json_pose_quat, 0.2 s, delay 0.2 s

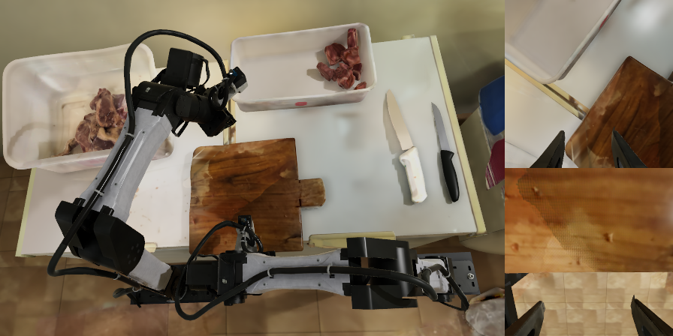R 50 103 58, 20 1 -98, 1 -100 0, 79. L 383 134 198, 30 -35 -89, -82 -57 -5, 42. Camera 3 -15 901, 32 12 -94, -3 -99 -14
{"right": {"position": [0.050, 0.103, 0.058], "rotation": [0.003, -0.995, -0.005, -0.100], "gripper": 0.079}, "left": {"position": [0.383, 0.134, 0.198], "rotation": [0.089, 0.858, -0.455, 0.219], "gripper": 0.042}}

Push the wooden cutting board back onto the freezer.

{"right": {"position": [0.056, 0.108, 0.016], "rotation": [-0.013, -0.995, -0.006, -0.101], "gripper": 0.080}, "left": {"position": [0.361, 0.183, 0.214], "rotation": [0.066, 0.919, -0.337, 0.194]}}
